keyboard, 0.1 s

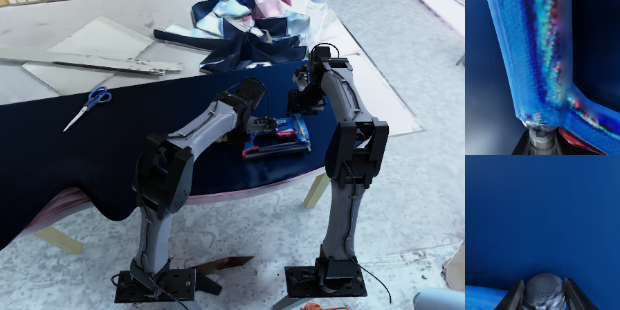R 202 705 619, -23 94 26, 97 20 13, 43. L 14 720 549, 3 90 43, 12 42 -90, 23. Camera 831, 0 84 54, 100 0 0

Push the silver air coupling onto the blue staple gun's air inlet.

R> x16 L> x16
